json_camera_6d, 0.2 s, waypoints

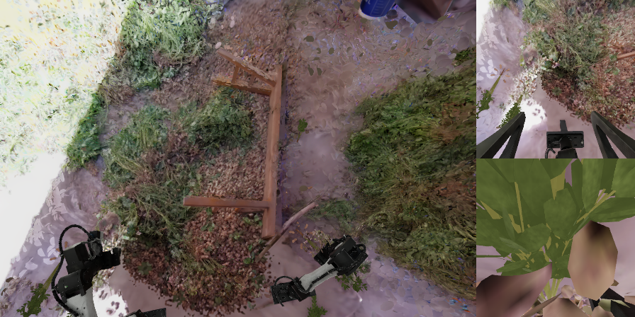R 470 545 1434, -14 38 92, -70 62 -36, 85. L -532 385 1020, -7 -1 100, 99 -15 7, 94. Camera 1520, 0 -45 -89
{"right": {"position": [0.470, 0.545, 1.434], "rotation": [0.703, 0.689, -0.175, -0.697, 0.619, -0.361], "gripper": 0.085}, "left": {"position": [-0.532, 0.385, 1.020], "rotation": [-0.145, -0.989, -0.018, 0.987, -0.146, 0.068], "gripper": 0.094}}

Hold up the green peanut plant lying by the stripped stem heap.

{"right": {"position": [0.470, 0.544, 1.429], "rotation": [0.704, 0.689, -0.176, -0.697, 0.619, -0.362], "gripper": 0.045}, "left": {"position": [-0.528, 0.386, 1.021], "rotation": [-0.138, -0.990, -0.018, 0.988, -0.139, 0.068], "gripper": 0.054}}
